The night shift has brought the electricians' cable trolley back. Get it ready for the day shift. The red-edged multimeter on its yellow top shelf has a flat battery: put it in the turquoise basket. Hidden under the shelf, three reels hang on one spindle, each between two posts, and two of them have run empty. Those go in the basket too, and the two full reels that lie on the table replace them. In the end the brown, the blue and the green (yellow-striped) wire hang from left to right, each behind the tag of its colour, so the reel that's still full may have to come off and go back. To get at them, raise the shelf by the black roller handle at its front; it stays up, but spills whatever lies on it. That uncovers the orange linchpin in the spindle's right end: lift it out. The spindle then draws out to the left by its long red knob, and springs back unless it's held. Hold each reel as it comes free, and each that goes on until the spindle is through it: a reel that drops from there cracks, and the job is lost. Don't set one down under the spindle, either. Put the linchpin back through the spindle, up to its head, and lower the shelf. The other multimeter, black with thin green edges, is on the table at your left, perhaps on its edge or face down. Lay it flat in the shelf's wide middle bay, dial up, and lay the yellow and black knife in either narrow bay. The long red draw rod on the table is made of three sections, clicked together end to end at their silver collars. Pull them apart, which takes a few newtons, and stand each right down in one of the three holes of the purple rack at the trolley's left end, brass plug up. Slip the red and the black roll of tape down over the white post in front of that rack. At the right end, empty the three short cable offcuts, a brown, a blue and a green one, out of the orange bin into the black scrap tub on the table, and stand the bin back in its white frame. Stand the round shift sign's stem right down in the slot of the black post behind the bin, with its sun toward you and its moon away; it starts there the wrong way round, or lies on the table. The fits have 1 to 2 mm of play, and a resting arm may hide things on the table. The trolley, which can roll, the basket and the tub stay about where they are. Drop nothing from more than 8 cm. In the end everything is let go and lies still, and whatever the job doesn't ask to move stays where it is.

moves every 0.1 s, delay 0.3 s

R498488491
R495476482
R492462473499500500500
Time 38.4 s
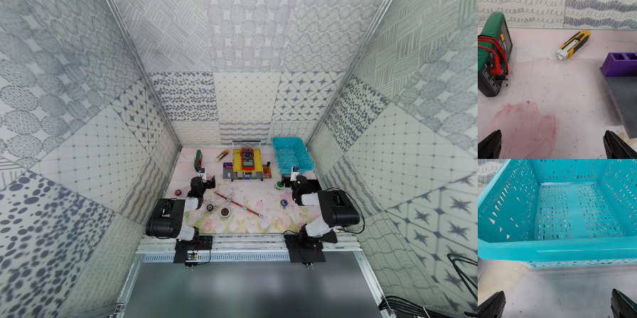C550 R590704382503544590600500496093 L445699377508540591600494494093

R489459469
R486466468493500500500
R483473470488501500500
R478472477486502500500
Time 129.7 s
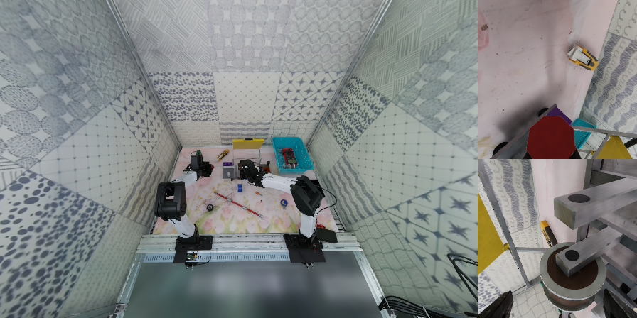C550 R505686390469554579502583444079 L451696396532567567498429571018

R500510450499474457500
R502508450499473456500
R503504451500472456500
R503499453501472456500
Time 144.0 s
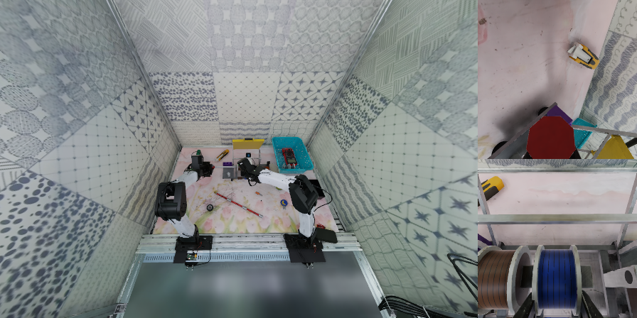C550 R515693391498567574600500502036 L454696395532567567498430571018

R500503501 L506500501
R498502499 L506500501
R497502497 L504500501
R497501498 L502500502
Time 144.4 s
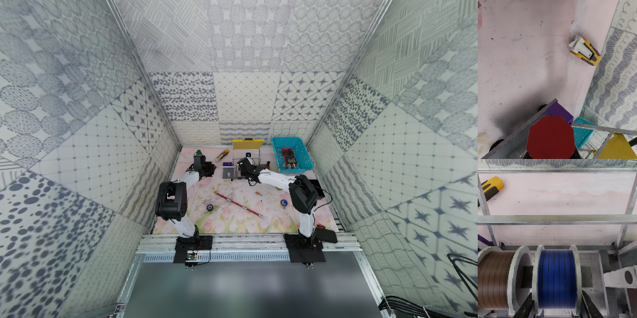C550 R515693391498567574600500502036 L456696395532567567498430571018

R499500499
R500500501
R501500502
R501501502
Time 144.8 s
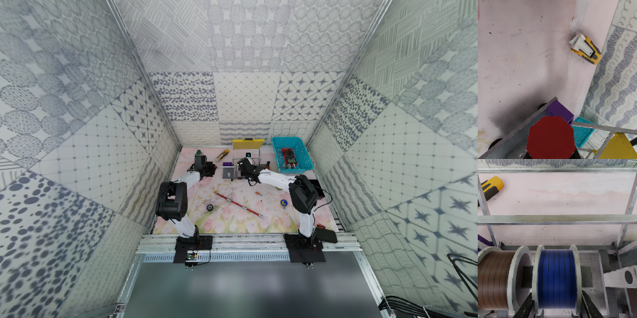C550 R515692391498567574600500502036 L457696395532567567498430571018

R501501502
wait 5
L507499501
L514499501
L519500501
L520499501
L513500501
L506499501
hold
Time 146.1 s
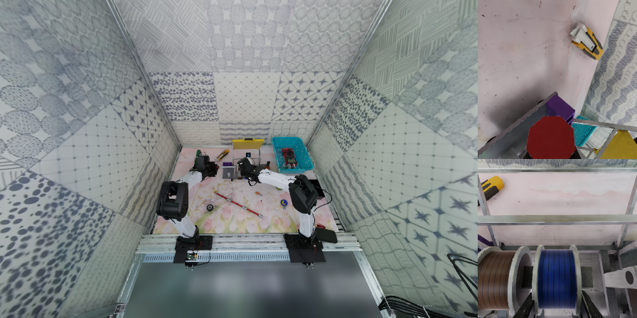C550 R514693391498567574600500502036 L462696395532567567498430571018

hold
R500501500500500500514
R500500500500500500511
R500501500500500499508
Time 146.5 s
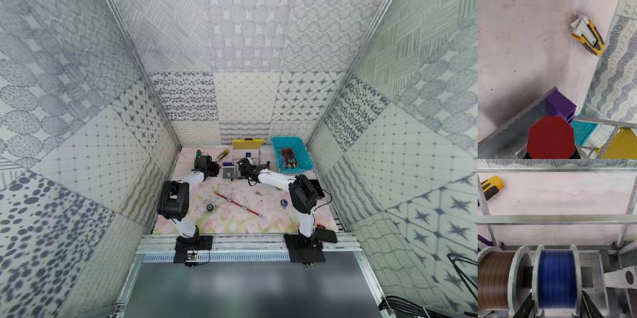C550 R514693391498567574600500502036 L464696395532567567498430571018

R502504498
R503505497
R503505497
R502497490
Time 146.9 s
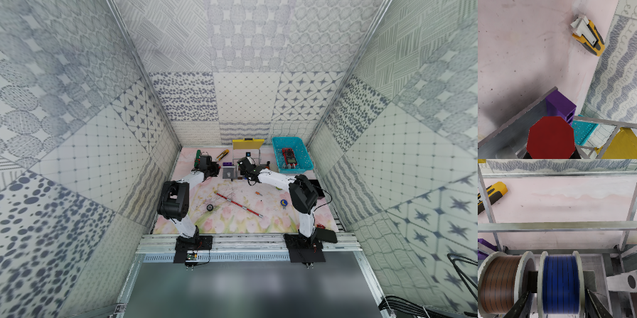C550 R514691392497566575600502502047 L464696395532567567498430571018

R501488482
R502479477
R501468474
R507462472503501502540
R515462472505503502540
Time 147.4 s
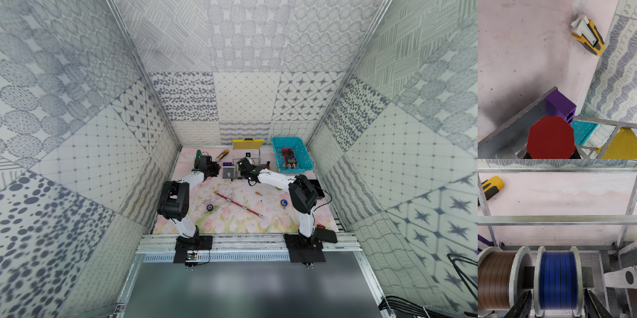C550 R514693390499568573600498503047 L464696395532567567498430571018

R537481467508505501523
R554502463511507499500
R568516461514509498500
R568512467518510500500
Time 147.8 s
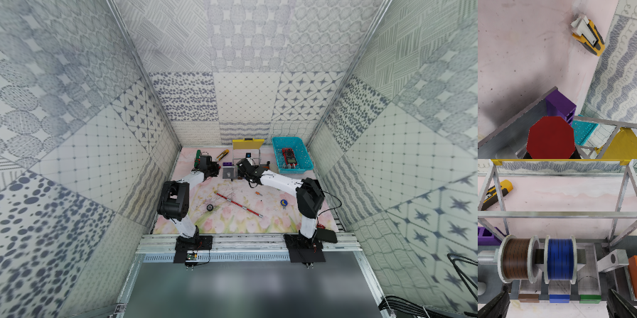C550 R516683382498565576600500503086 L464696395532567567498430571018

R565504471522510503500
R563499473524510504500
R564500473525510504500
R565501473525510503500
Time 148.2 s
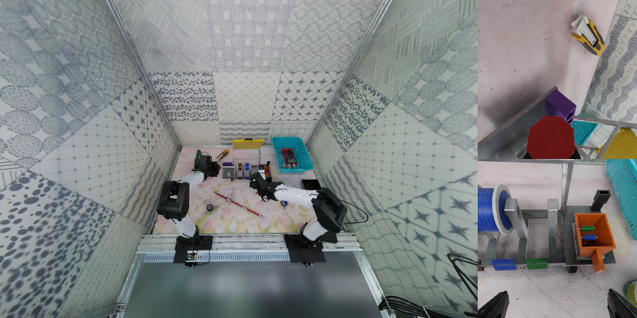C550 R540695367508558581600493495087 L464696395532567567498430571018

R560501478523510503500
R553499485521509503500
R534494505517506504500
R520492520514503504500
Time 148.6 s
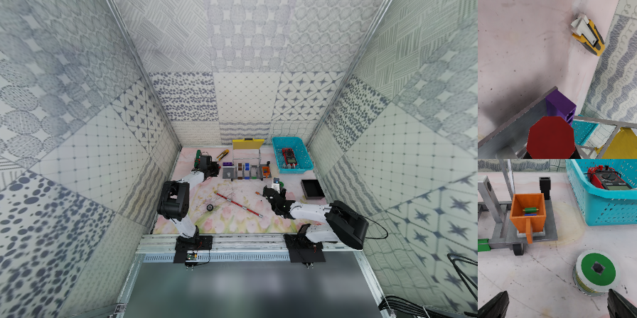C550 R562702356515543589599493486087 L464696395532567567498430571018

R505489521510500504500
R496488512508497505500
R492485505507496505500
R494490502505496503500
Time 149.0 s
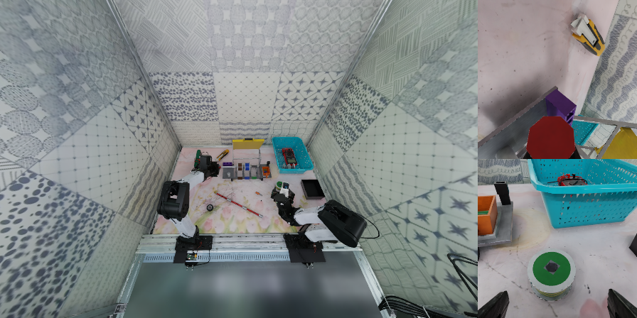C550 R573704357523535591597494477087 L464696395532567567498430571018

R495494500503497502500
R496496499502497502500
R498498498
R499500498
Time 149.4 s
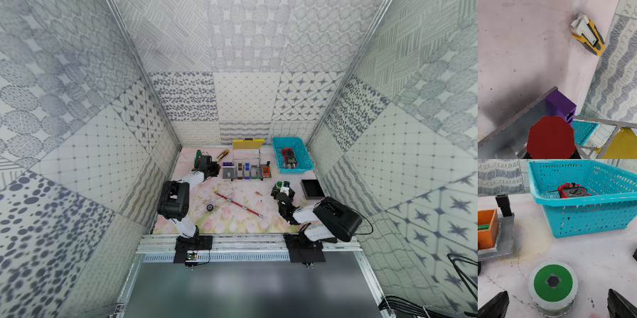C550 R572701360521530593598498478087 L464696395532567567498430571018

R500500498
R500501498
hold
hold
